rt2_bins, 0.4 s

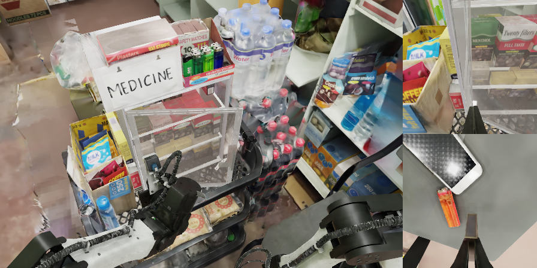R -49 -462 -65, 1 0 -100, -83 -55 -1, 8. L 325 -15 158, 95 13 -27, 13 -99 -2, 0. Camera -127 -4 855, 60 -20 -77, -30 -95 1

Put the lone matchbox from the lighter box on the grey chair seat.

0 128 128 118 128 128 129 244 128 128 128 128 128 128 255
